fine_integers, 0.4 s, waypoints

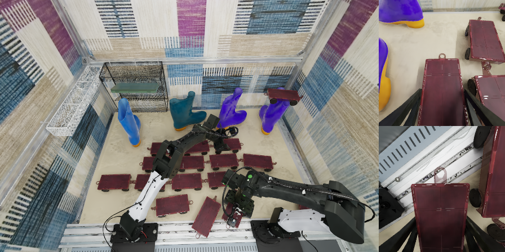R 73 -141 41, -19 13 -97, 55 84 0, 75. L 424 -162 52, 2 -76 -65, -100 -2 -1, 75. Camera -114 57 879, 63 0 -78, -2 -100 -2
7327,-14081,4068,-8286,-27940,-1047,7459,42358,-16248,5205,17275,-17069,8033,7467

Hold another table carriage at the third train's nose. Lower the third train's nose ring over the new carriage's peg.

7380,-14051,6149,-8287,-27940,-1048,6688,42075,-15859,5328,17315,-17042,7916,6756
